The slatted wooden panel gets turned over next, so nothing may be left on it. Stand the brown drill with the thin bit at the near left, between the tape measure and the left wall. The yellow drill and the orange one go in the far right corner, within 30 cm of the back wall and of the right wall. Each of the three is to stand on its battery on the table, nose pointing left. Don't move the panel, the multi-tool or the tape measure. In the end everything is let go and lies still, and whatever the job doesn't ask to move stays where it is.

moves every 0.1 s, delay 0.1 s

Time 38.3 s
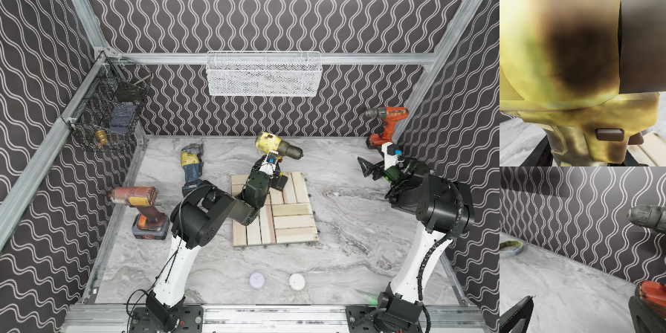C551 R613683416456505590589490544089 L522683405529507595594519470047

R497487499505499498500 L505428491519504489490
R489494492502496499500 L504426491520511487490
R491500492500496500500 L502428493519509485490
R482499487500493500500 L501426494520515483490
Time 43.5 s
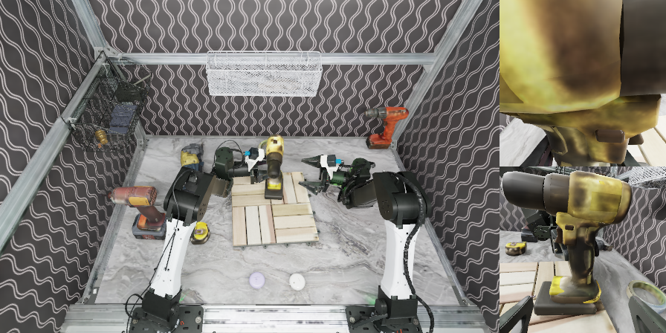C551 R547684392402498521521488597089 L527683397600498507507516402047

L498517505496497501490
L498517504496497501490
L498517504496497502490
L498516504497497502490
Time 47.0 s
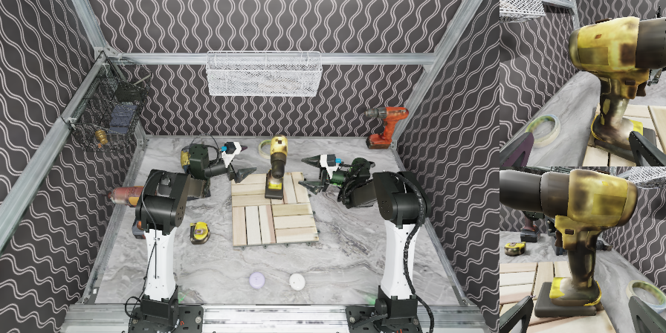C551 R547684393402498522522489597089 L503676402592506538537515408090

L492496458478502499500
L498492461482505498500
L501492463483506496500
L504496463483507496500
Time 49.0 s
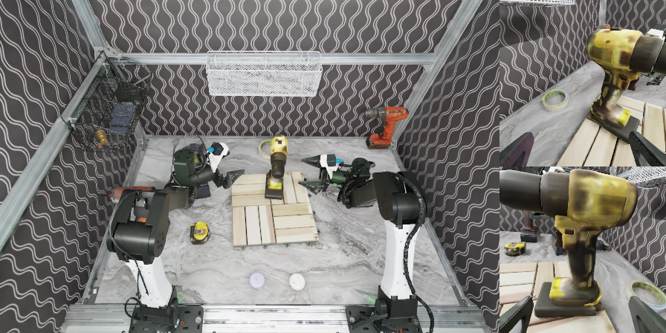C551 R547684393402498522522489597089 L492672393582517555555502417090

L508499489498507498500
L505498493500505499500
L503498496501503500500
L501498499
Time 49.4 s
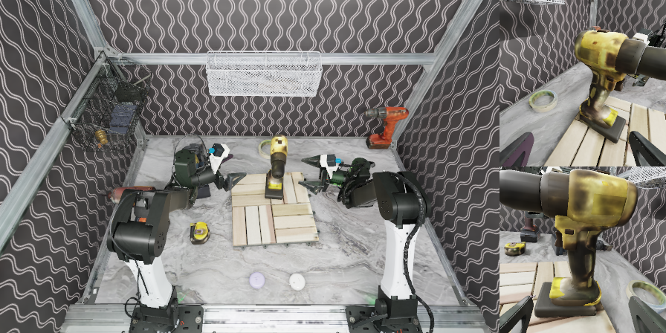C551 R547684393402498522522489597089 L494672390586517549550497413090

hold
hold
L499499501
L499499501
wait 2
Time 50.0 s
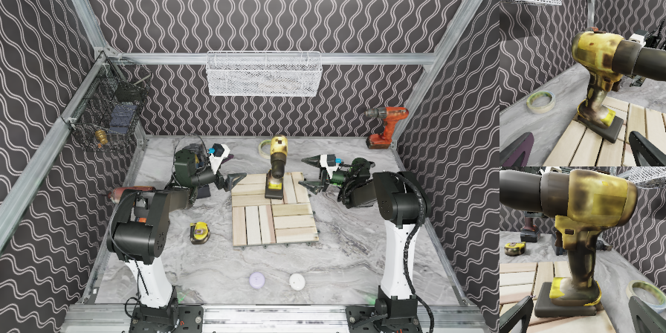C551 R547684393402498522522489597089 L494672389586516548549497413090

hold
hold
hold
R490501502
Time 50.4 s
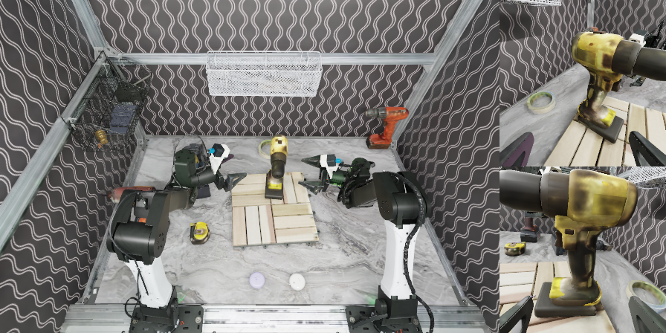C551 R547684393402498522522489597089 L494672389586516548549498413090

R480503505
R467504509
R460507512499502500500
R468511512498503500500
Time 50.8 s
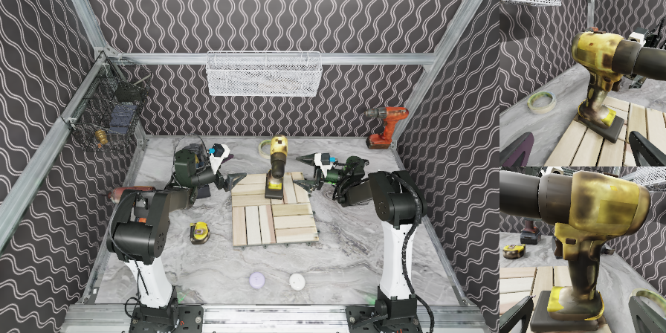C551 R540682393402497520520487597089 L494672389586516548549498413090

R474514512496504499500
R477513513497504499500
R478510513498504499492
R477510511498503499492
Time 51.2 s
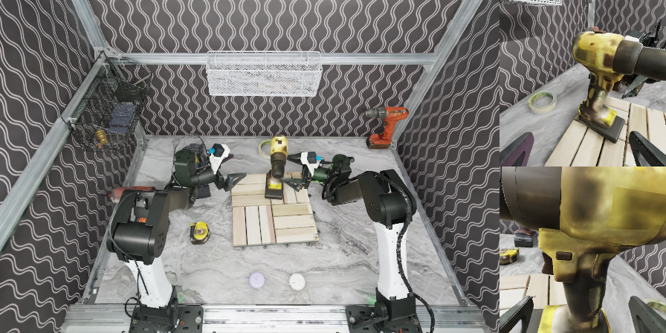C551 R530683396402498521521487597088 L494672389586516548549498413090

R478510509498502499490
R480510510498502499494
R487509508498502499460
R493509506498502500460
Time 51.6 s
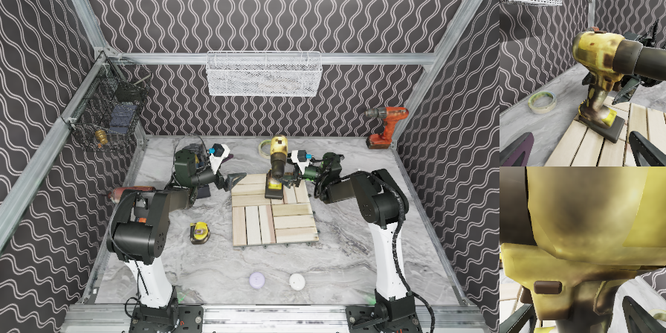C551 R523684398402498522522488597068 L494672389586516548549498413090

R498509504498502500460
R499509504499501500460
R499509504499501500460
R499509504499501500460
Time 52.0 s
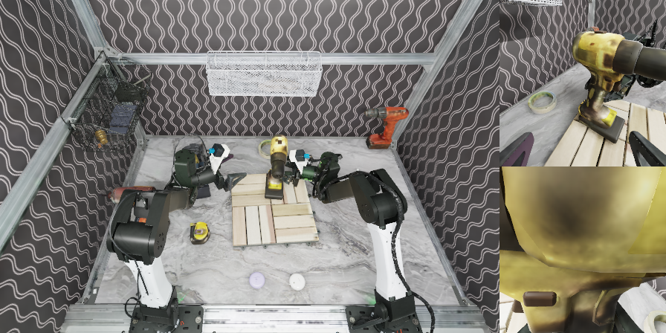C551 R522684398402498522522488597047 L494672389586516548549498413090

R499509504
R499508504
R499508504
R499509503
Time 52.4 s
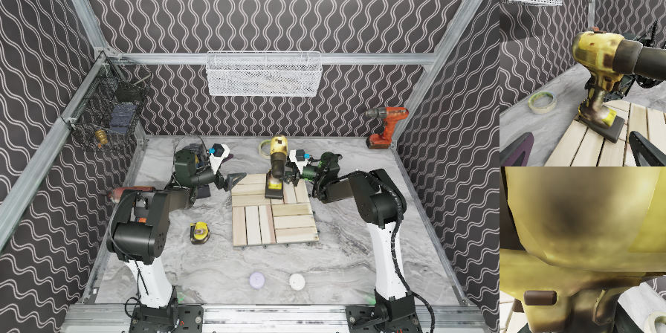C551 R522684398402498521522488597047 L494672389586516548549498413090

R499509503
R499508504
R499492503
R499477503500502499490
R509458506502505500490
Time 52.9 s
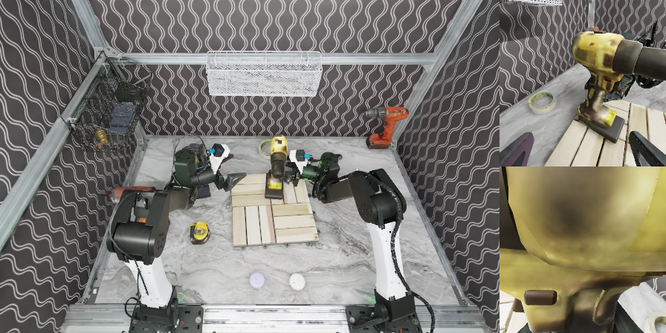C551 R522684398402498521521488597047 L494672389586516548549498413090

R518439509503508501490
R533439513504513502490
R545439515506516503490
R542440512511513504490
